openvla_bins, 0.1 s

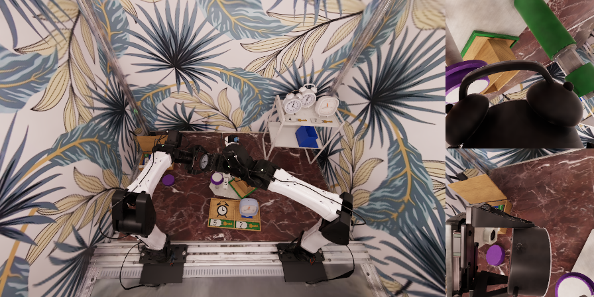R -19 48 711, -53 -18 83, 82 15 55, 76. L -86 65 807, 75 23 61, 16 -97 16, 85. Camera 887, 3 -62 -79

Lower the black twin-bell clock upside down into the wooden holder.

127 127 128 128 127 128 216 128 128 128 128 128 128 197
